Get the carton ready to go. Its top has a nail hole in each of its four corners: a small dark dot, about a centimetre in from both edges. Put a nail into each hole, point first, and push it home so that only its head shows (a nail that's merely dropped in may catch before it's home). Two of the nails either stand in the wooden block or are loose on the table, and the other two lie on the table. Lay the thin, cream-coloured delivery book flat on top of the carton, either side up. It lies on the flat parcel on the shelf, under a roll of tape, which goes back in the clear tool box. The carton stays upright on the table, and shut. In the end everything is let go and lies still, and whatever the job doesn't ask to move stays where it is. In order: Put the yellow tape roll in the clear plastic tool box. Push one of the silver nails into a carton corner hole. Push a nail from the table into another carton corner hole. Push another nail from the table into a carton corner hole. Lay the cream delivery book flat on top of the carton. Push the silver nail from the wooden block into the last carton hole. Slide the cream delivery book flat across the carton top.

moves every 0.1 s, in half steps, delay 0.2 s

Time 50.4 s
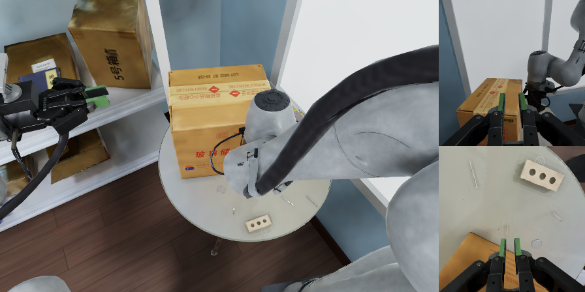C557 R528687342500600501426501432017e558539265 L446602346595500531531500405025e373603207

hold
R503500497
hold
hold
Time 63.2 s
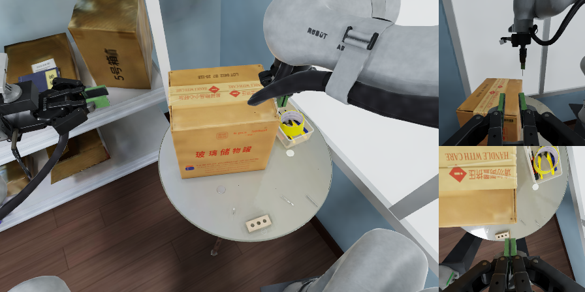C557 R540623360499600500599501514005e584543249 L446602346595500531531500405025e373603207

R501518521
R499518520
R500518518
R502516517
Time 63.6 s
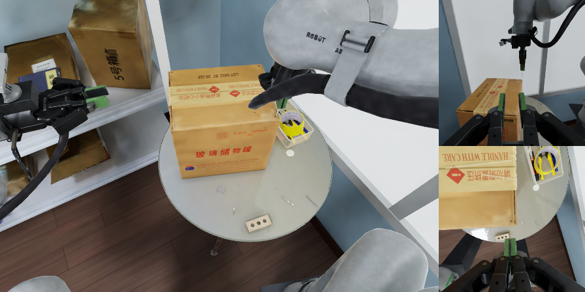C557 R540625361499600500599501514005e584543250 L446602346595500531531500405025e373603207

R502512517
R502510517
R503508518
R505508517
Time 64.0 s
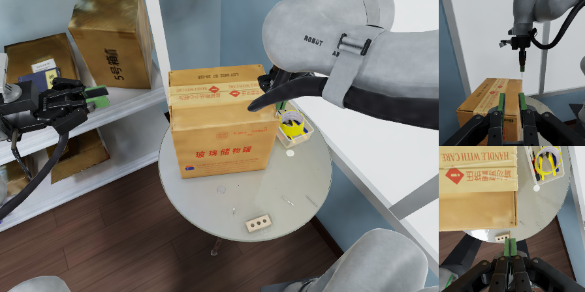C557 R539626361499600500599501514005e584542250 L446602346595500531531500405025e373603207

R505506517
R504506514
R504504511
R504502508
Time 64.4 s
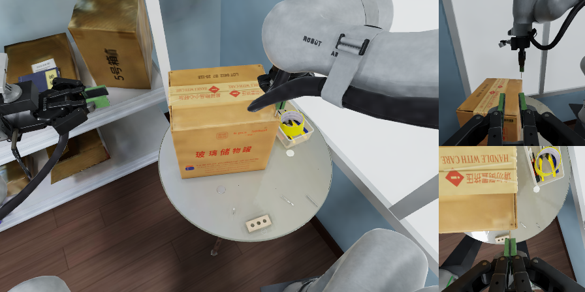C557 R539627362499600501599501514005e583542250 L446602346595500531531500405025e373603207

R503498505
R505496504
R503494503
R502494501
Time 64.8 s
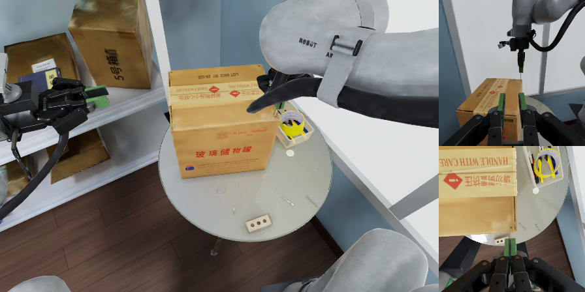C557 R540627363500600501599500514005e583542251 L446602346595500531531500405025e373603207

R500496500
hold
hold
hold
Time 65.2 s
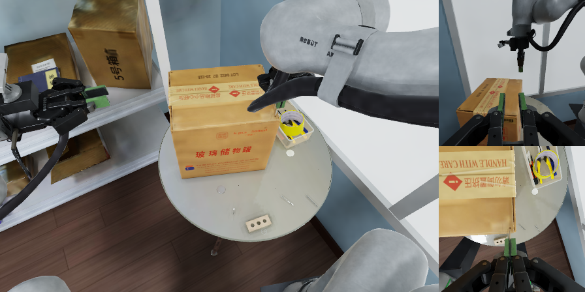C557 R540627363500600501599500514005e582542251 L446602346595500531531500405025e373603207

R500502497
R501504498
R501506498
R501508498
R500508497
R500510497
R500512497
R500512497
R500516497
R500516497
R500516497
R500514500
R500512500
R500510500
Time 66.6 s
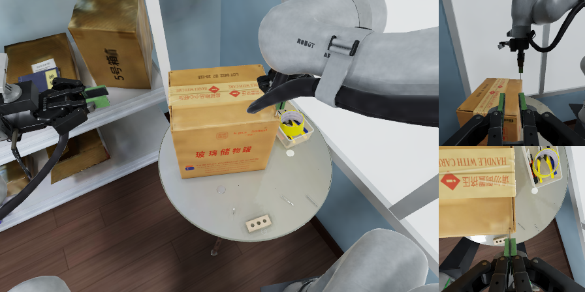C557 R540628363500600501599499514005e582542252 L446602346595500531531500405025e373603207

R500510500
R500508500
R500506497
R500506497
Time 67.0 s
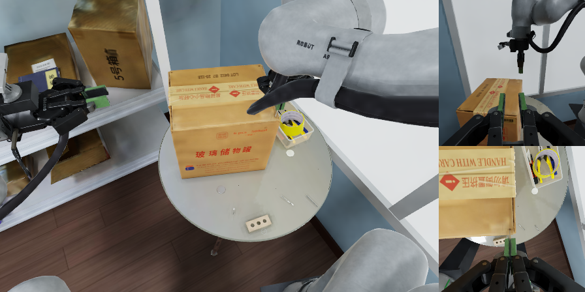C557 R540629363500600501599500514005e582542252 L446602346595500531531500405025e373603207

hold
hold
R500496497
R500496497
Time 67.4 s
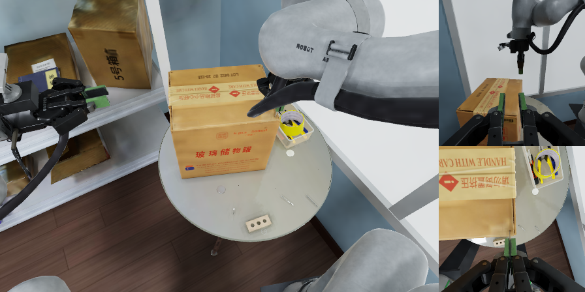C557 R540630363500600501599500514005e582542252 L446602346595500531531500405025e373603207

R500496497
R500496497
R500496497
hold
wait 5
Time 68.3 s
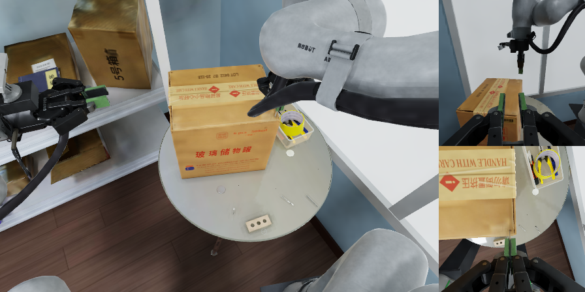C557 R540629363500600502599500514005e582542251 L446602346595500531531500405025e373603207

R500512497
R500522497
R500532497
R500538500497500500496
R501532506
R501532508
R500530510
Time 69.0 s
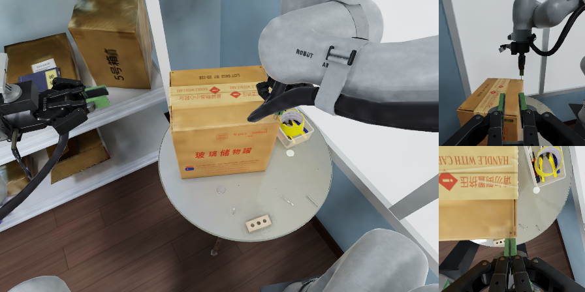C557 R540633362500600500599500515005e582542252 L446602346595500531531500405025e373603207

R497530510
R496526512
R497524513
R497522513
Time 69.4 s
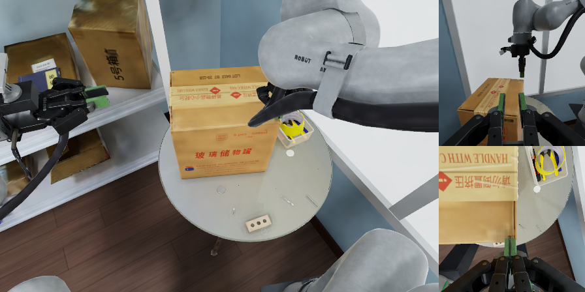C557 R540636361500600500599500515005e582542252 L446602346595500531531500405025e373603207

R497522513
R497520513
R497518513
R497516513
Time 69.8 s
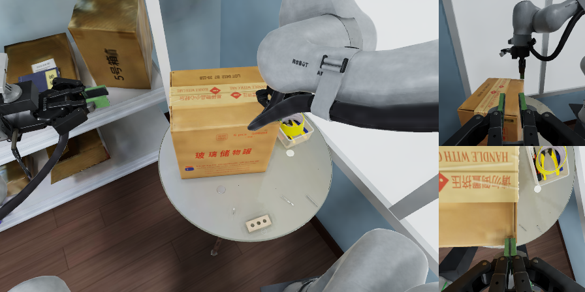C557 R540637361500600500599500515005e582542253 L446602346595500531531500405025e373603207

R497514513
R499512514
R499512514
R499510514
